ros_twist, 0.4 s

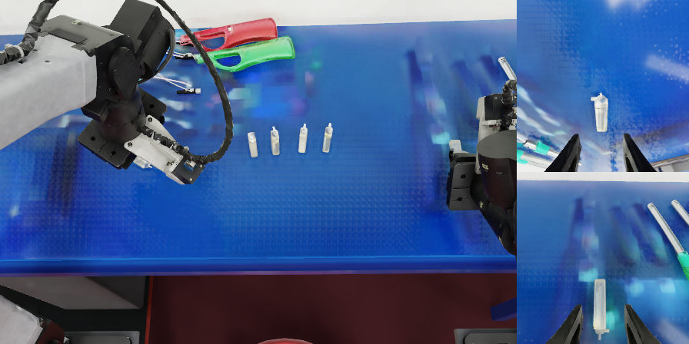R 262 -243 45, 76 -1 -65, 1 -100 2, 41. L 284 221 52, 9 15 -98, -84 55 1, 41. Camera -32 15 702, 39 4 -92, 0 -100 -5

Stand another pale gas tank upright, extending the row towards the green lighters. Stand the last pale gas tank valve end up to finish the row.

right_twist: {linear: {x: 0.007, y: 0.007, z: -0.042}, angular: {x: 0.00, y: 0.00, z: 0.00}}
right_gripper: {position: 0.040}
left_twist: {linear: {x: -0.003, y: -0.004, z: -0.035}, angular: {x: 0.00, y: -0.01, z: 0.00}}
left_gripper: {position: 0.041}
